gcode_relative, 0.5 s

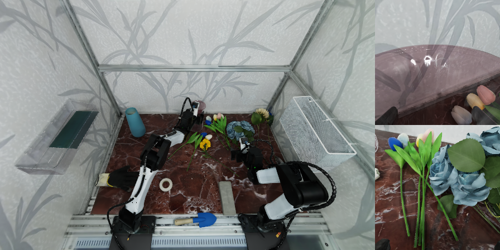R 382 -267 80, 91 7 -42, 13 -98 12, 94. L 618 -23 160, 90 -43 -11, -43 -90 -1, 71. Camera -104 56 882, 64 -1 -77, -1 -100 0

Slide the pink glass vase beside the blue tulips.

T2 G91 G1 X0.6 Y-0.6 Z-13.0 A0.1 B-0.2 C-0.1 S64.4
